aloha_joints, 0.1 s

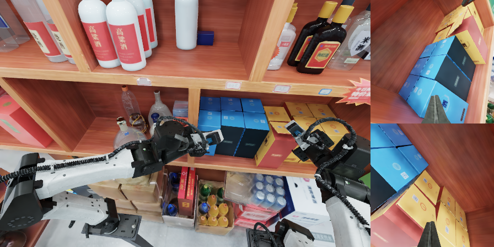R joints -20 44 40 -13 -26 -57, 300 -344 294, 96 10 -25, 26 -62 74, 0. L joints -57 73 52 10 -9 41, 257 -34 301, 67 -72 -19, -63 -40 -67, 0. Camera -107 12 734, 68 7 -73, 11 -99 0
[-0.994, 1.273, 0.905, 0.173, -0.163, 0.717, 0.00, -0.357, 0.760, 0.705, -0.225, -0.446, -1.001, 0.00]

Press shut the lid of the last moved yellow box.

[-0.863, 0.972, 0.709, -0.052, -0.184, 0.661, 0.01, -0.239, 0.966, 0.771, 0.003, -0.234, -0.988, 0.00]
